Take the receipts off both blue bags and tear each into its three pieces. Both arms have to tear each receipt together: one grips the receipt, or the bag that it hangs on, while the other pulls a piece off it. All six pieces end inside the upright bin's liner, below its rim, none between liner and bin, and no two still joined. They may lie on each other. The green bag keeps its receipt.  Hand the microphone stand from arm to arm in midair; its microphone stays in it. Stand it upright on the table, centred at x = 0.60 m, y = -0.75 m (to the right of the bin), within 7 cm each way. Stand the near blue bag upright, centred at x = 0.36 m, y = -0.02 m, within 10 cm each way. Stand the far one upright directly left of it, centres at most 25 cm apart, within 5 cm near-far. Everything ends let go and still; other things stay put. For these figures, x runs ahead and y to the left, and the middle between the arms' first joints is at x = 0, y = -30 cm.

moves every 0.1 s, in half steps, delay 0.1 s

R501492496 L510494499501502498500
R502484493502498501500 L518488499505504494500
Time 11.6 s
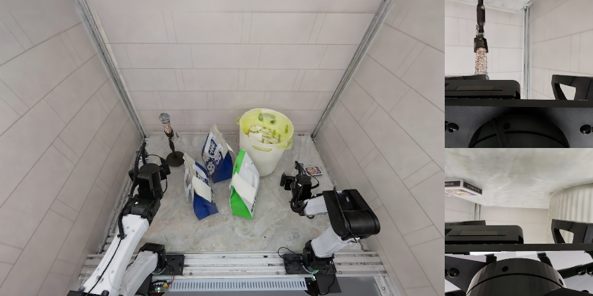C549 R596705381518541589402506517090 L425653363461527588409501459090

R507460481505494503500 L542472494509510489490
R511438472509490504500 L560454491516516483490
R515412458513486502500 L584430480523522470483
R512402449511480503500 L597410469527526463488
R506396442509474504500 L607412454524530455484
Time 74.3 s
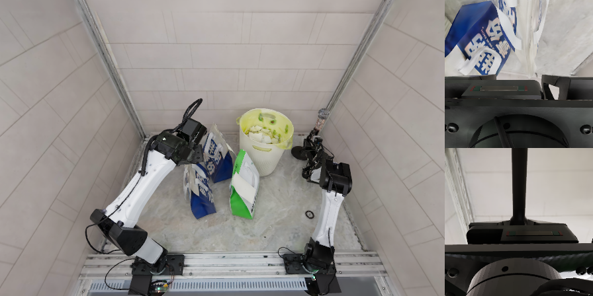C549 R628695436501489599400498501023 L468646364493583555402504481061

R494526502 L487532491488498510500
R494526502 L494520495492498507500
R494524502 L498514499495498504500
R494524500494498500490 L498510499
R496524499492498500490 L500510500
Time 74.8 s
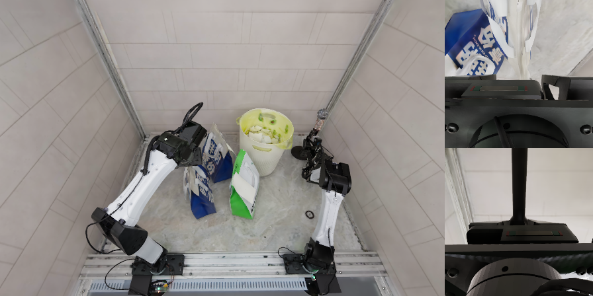C549 R627695436501488599400500501023 L467649363489585551402500480061

R498524499492498500490 L500510500
R496524499492498500490 L500510500
R498522499492498500490 L500510500
R498522499492498500490 L500510500
R496524499492498502490 L500510500
R498524499492498502490 L500506500
R496524499492498500490
R496524499492498500490
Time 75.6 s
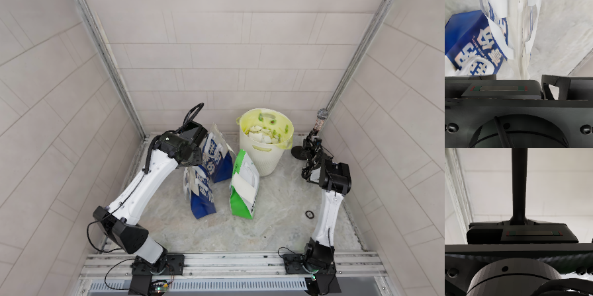C549 R627695436501488599400500501023 L467650363488586550402499479061

R496522499492498502490
R498524499492498502490
R498522501492498502490 L499508502
R498522501492498502490 L498512507
R498520501492498500508 L496526516
R498518501492498500500 L495534526
R497516497492498502518 L496544537
R497514490492498502518 L500548544505504496500
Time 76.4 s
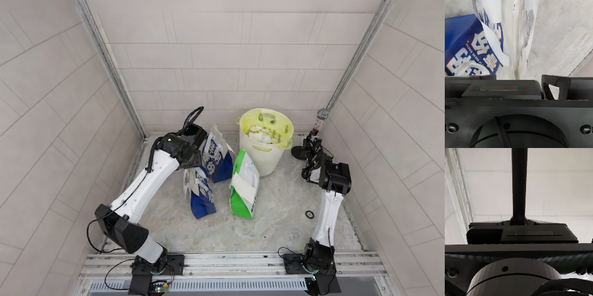C549 R627695436501488599400500501027 L465656364486587547403496477061

R498508471492498502523 L505542544507506496500
R499504452492498502513 L509536543507506496500
R498492423490498501509 L511524536507508494500
R498460407494498500500 L513516530507508494500
R503424395495498497500 L512506519505506494500
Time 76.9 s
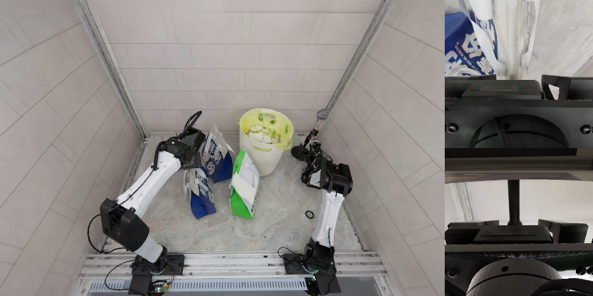C549 R626699429501494600400498501054 L463665370484586548403496476061

R501406391495498497500 L512500513505506494500
R494400395487498498500 L511500509503506495460
R487408400479496500500 L510500507503506495460
R485426405469496501500 L510494505501506496460
R485446406461496503500 L507488504501506496477
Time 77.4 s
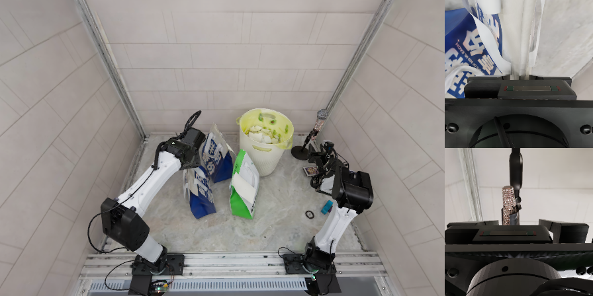C549 R625675410502492600400501502054 L463665371486586549403497477020

R486472410456496507500 L504472505501506496485
R482490411453496510500 L500456508501506496485
R472502412451490510500 L482444516503506495485
R461504411451484510500 L466440520505508494490
R444496408455474509506 L439454526503510497490
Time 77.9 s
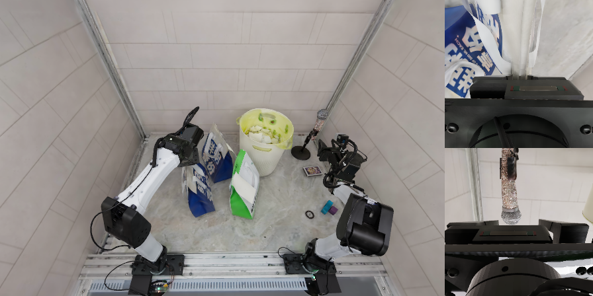C549 R622653394501501600400504501054 L461661373486586548403497477016

R429478408459466508506 L424468533501514498490
R410462407464456506509 L421484536503516497490
R397454405468448505506 L426492540505520496490
R390460403469444507508 L453500539507522496490
R390464401467444508505 L471510538509522495490
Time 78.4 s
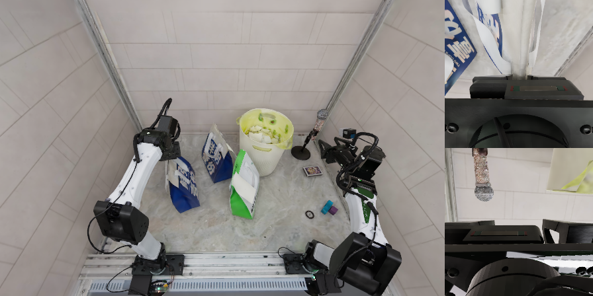C549 R610636379481512598402507481066 L442659377485587546403496476016

R382470403469440507506 L494520529507520496490
R376470403468438505500 L507524525508516493490
R361478403470432503500 L515516523510512493490
R349482403471428500500 L514508521513510494490
R339492406470424498500 L512502519513508494490
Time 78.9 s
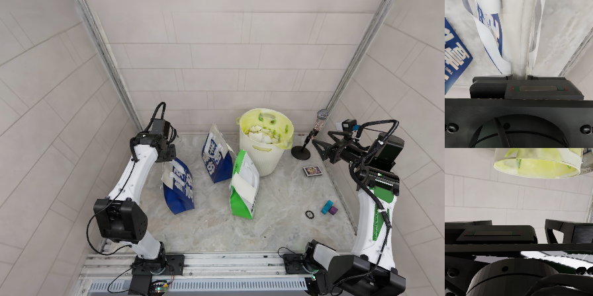C549 R590618366451520585415511449073 L438665379488588545402496481016

R339500407468424497500 L511504522511508495490
R343498406469424494500 L511504522509506495490
R349494405469426493500 L511504522509506495490
R360494406470430490500 L510504520509506495540
R369494407469434488500 L512504519507506494540
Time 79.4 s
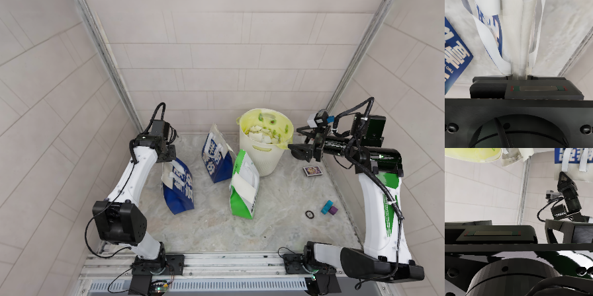C549 R558608354419530551451515414073 L438666379488587548402496482020

R390504416471446488500 L512496513507506494535
R405514424471458488500 L511480509507506494507
R431526437472474489500 L512458499507506496500
R449526448474484491500 L513438488507506496500
R473528464477494492500 L519410478510504497500
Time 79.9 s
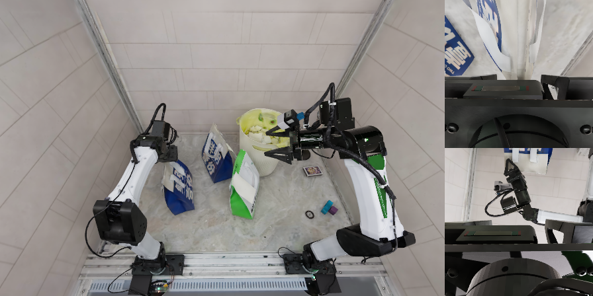C549 R534604343409537520484514402073 L438666379489587547402497482060

R484526473477500494500 L525394470512504497500
R495524483480502495500 L538386466515504495500
R502522485480502497500 L548384463518502497500
R504522484480502497500 L570400467518498489500
R504522484480500497500 L588414472518494482500
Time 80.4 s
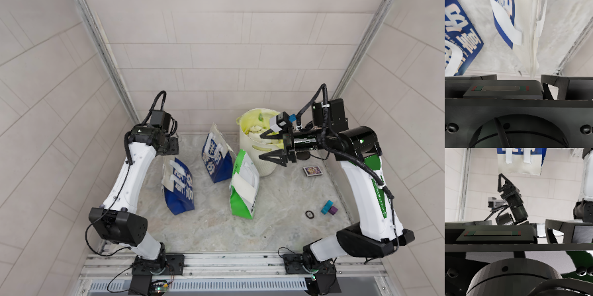C549 R530604341410539518486512402073 L444648377490584553401499484060

R505522482482500497500 L611446480509488468491
R505522480483498499500 L628470488502484456491
R505522480483498499500 L643498496492480446487
R505520480483498499500 L656514498488478437492
R506516477485498498500 L665516495486478431488
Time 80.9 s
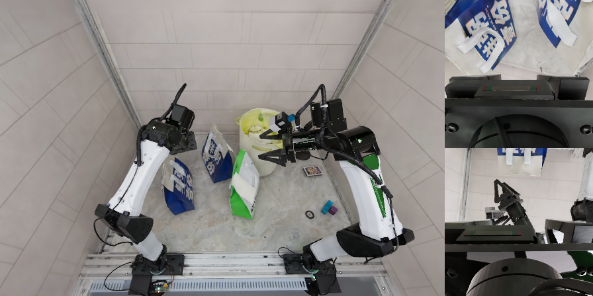C549 R530605342410539518485511402073 L468641374503583556404518479046

R506514477485498498500 L668508497487476427492
R506514477485498498500 L659500508490478432491
R505514476485498498500 L650500514492482438495
R506516477485498498500 L627504521494488450500
R506514477485498498500 L609506524495492462500
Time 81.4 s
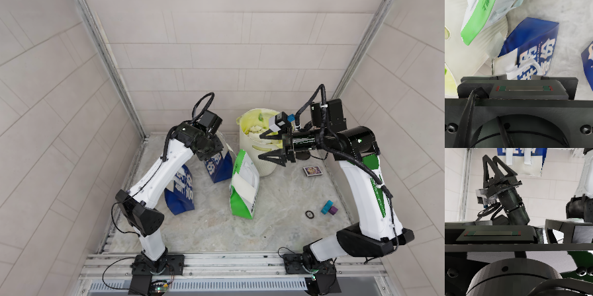C549 R530605342410539518485511402073 L496648373523584548418543464032

R506516477485498498500 L583504526498496473500
R506516477485498498500 L567500524501500481500
R505514476485498498500 L549494517502504485500
R506514477485498498500 L539486513503506489500
R506514477485498498500 L531482507505506488500
